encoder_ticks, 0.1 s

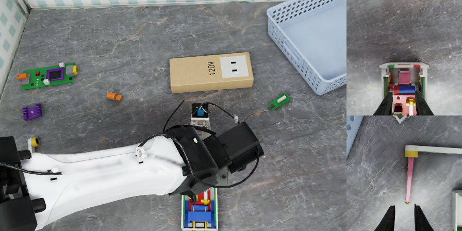R joints -8 92 56 -38 3 24, 325 -361 68, 26 -11 -96, -53 -85 -5, 27. L joints -61 103 68 -43 -22 -58, 230 22 69, 41 3 -91, 1 -100 -3, 31. Camera -1 5 713, 47 11 -88, 6 -99 -9
1962,3091,2686,1613,2088,2321,27,1350,3223,2817,1560,1796,1392,31

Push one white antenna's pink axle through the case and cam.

1949,3099,2663,1666,2100,2336,28,1350,3223,2817,1560,1796,1392,32
